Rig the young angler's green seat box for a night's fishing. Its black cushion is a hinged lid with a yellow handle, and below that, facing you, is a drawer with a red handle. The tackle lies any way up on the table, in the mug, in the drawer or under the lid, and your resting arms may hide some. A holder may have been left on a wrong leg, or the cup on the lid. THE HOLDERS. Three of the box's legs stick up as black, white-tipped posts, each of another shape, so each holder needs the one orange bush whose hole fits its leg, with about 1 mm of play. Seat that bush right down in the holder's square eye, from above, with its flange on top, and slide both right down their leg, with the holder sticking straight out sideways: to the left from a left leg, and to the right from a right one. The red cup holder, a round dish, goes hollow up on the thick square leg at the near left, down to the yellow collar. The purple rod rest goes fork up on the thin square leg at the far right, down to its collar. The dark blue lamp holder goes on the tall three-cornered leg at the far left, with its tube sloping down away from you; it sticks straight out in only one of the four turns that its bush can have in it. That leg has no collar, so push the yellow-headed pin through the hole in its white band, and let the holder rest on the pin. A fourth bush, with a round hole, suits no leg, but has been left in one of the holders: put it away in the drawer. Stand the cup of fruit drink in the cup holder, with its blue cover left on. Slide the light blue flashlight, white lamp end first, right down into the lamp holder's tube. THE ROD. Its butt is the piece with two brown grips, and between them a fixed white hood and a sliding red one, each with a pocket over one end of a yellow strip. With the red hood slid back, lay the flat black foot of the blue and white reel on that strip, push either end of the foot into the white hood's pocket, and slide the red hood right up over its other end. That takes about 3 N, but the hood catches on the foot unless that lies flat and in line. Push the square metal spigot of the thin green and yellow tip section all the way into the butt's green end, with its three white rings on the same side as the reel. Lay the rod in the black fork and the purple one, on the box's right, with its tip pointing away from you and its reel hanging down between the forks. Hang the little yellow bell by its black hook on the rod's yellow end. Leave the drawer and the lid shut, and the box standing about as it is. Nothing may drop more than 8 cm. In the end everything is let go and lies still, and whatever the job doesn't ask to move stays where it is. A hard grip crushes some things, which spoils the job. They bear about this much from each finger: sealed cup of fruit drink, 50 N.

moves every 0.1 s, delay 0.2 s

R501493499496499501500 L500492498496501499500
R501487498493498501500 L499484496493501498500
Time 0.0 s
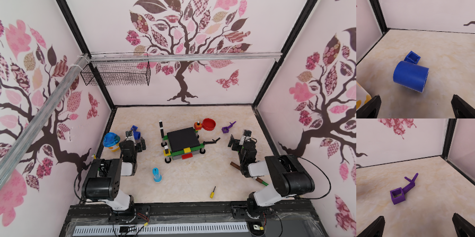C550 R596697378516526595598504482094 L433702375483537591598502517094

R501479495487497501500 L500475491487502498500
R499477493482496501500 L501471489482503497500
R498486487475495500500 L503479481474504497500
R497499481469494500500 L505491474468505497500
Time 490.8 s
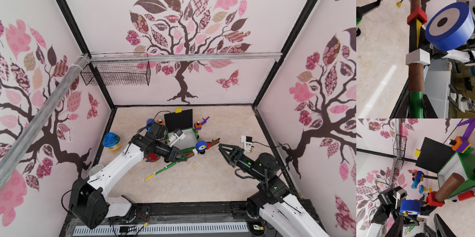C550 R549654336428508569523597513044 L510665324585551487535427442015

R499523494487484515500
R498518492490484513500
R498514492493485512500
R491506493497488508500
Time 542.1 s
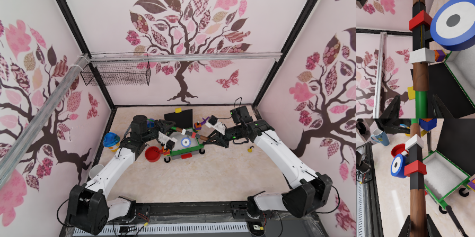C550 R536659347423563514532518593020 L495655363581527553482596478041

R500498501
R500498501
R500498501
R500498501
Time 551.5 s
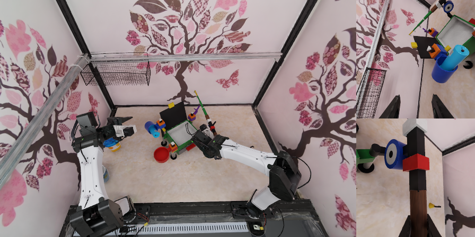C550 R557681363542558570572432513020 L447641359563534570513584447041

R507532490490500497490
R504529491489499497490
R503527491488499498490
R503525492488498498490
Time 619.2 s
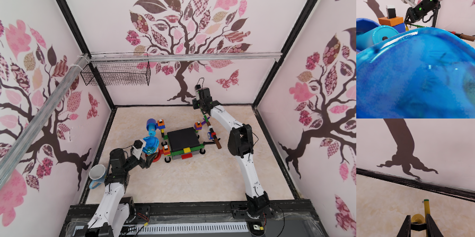C550 R532683442478556580596498527023 L467681345567524570573497432075

R499496503 L502507496500501500500
R499496503 L502506496
R499496503 L502505496
R499496503 L501506496
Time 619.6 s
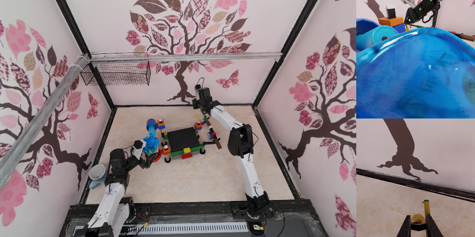C550 R532682442478556580596499527023 L467681345567524571573497432075

R499496503 L501506496
R499497503 L501506496
R500499502 L501505496
L501504497
L501501498
hold
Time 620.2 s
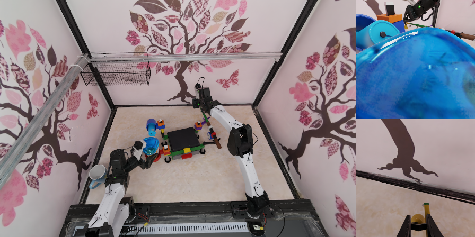C550 R531681443478555581596499527023 L467682345567525570573497432075

hold
hold
hold
hold
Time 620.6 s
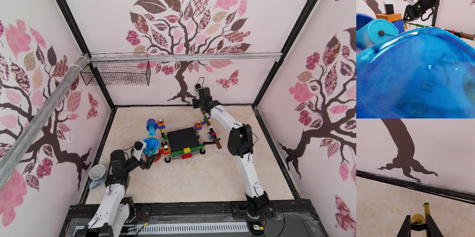C550 R531682443478555581596499527023 L467683344567524570573497432075

hold
R503504499499500500500 L500504500499500499500
R507508499498500500500 L499507500498499499500
R509511499 L498508500498499498500
R509514499496500499500 L497508501498498498500
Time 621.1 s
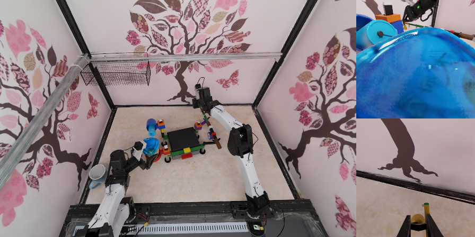C550 R532681443478555581596499527023 L467683344567524570572497431075

R508511498496499498500 L497507502498498497500
R505505498496499498500 L497505502498498497500
R504507498496499498500 L497505503498498498500
R503509498495499498500 L496505503498498498500
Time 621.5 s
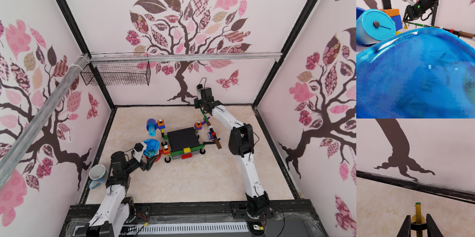C550 R535683444478556580596500527023 L467685344568524570572497431075

R502511496495499498500 L496505503498498498500
R502511496495499498500 L495506502498498498500
R501511495494499498500 L496504502498498498500
R500510495494499498500 L497503502498498498500
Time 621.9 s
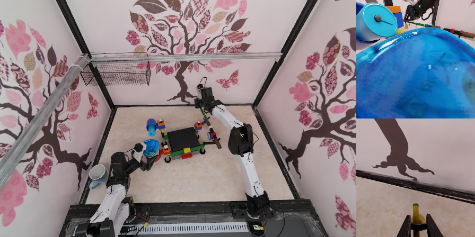C550 R535684445478557579596500527023 L467686344567523570573496431075

R500509495495500498500 L500502501499500499500
R501508495496500498500 L502500501500501500500
R501508495496500498500 L503500501
R500505497498500499500
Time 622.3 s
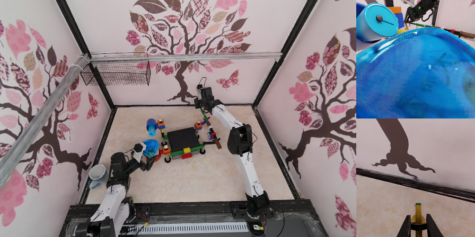C550 R535685445478559578596500528023 L467686344567522570573496431075

R500502498499500499500
R500501499
hold
hold
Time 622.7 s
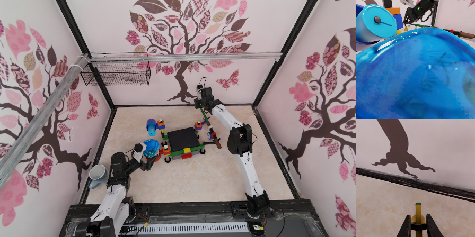C550 R535686445478559578596500528023 L467686344568522570572497431075

R500502498
R500502498
R500502498
R499502498
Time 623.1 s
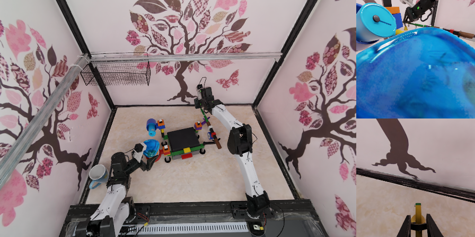C550 R535685445478559578596500528023 L467686344568522570572496431075

R499501498
hold
hold
hold
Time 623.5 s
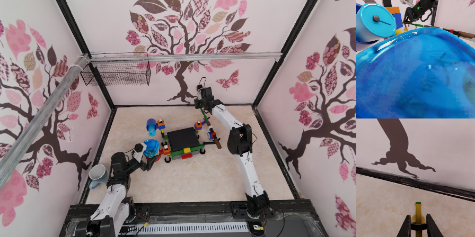C550 R535686445478559577596500528023 L467686344568522570572496431075

hold
hold
hold
hold
hold
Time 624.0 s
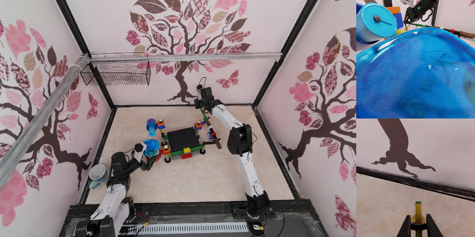C550 R535686445478560577596500528023 L467686344568522570572497431075

hold
R500499500501500500521 L499503499
R500499501501500500521 L499505498499500500500
R500500500500500500513 L499506498
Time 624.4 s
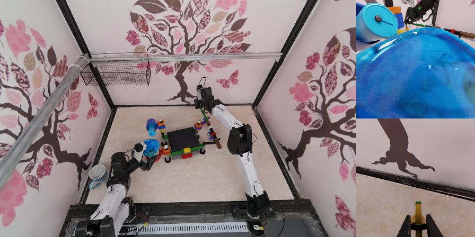C550 R535686445478560577596500528027 L467686344567522570573497431075

L499507498
L500505498
L501503498
L501503498
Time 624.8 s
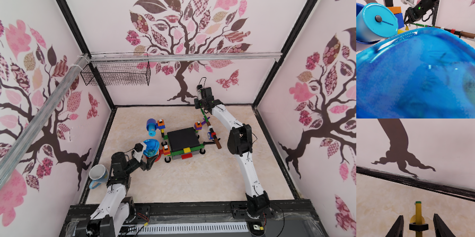C550 R535686445478560577596499528043 L467686344567522570573497431075

L500503498
L499503499
L500503498
L500503498
L500503498
L500503499
L500503498
L500503499
L500503499
L500503499
L500503499
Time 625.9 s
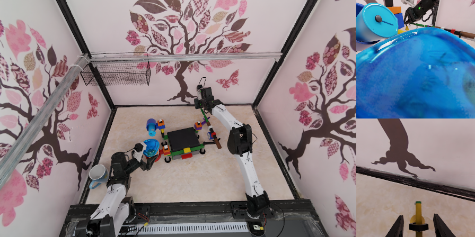C550 R535686445478560577596499528043 L467686344567522570573497431075

L500503499
L500502499
L500503499
L501502499
L501502498
L500502499
L500502499
L500502499
L500502499
L500502499
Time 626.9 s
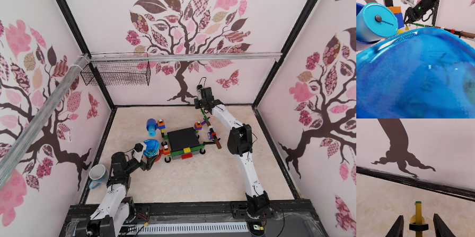C550 R535686445478560577596499528043 L467686344567522570573497431075

L501502499
L501502499
L500502499
R501492495 L500498500501500500520
R502484489 L500493501502500501520
R505476477 L500493501502500501512
R507464467499500500500 L499494502
R505456474 L499497502
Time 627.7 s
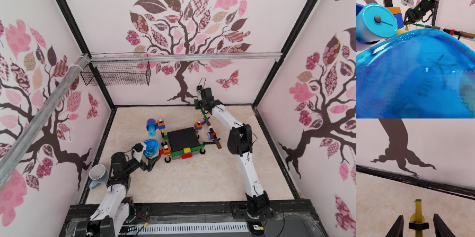C550 R536688443479562576596499528043 L467686344568522570573497431094

R508446478506500502500
R513453475506500502500 L500498501
R516465474504500501500 L500498501
R518465472505500501500 L496498499
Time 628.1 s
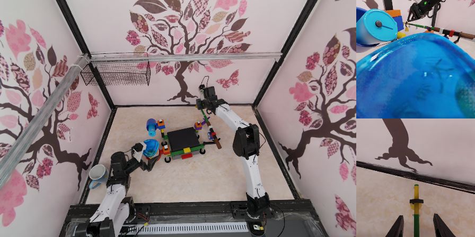C550 R539680435479562575596499528043 L467685344568522570573497431094

R519463471506500502500 L493499496
R523464468505500502500 L491499494500499500500
R525463467505500501500 L492500492
R525465466504499501500 L494502491
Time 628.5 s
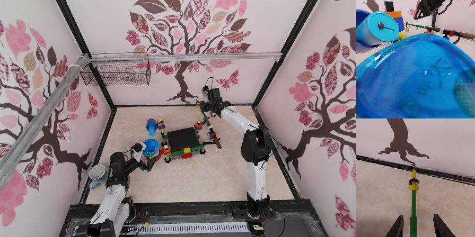C550 R543675425479563574596499528043 L466684344567521571573498432094

R524470464503499501500 L495502491
R516477474503498501500 L497503493
R516480473502498500500 L496502493
R518482469500498500500 L495500493
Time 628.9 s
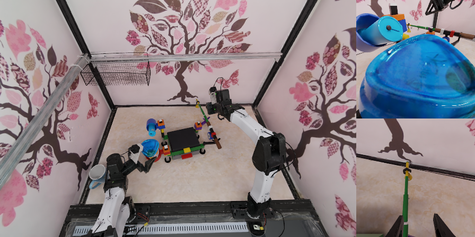C550 R550668416480562576596499527043 L464683342566521572574499432094

R520483465 L494499493500501500500
R522478462 L494499492
R522476460 L495500491
R521480461 L495500491
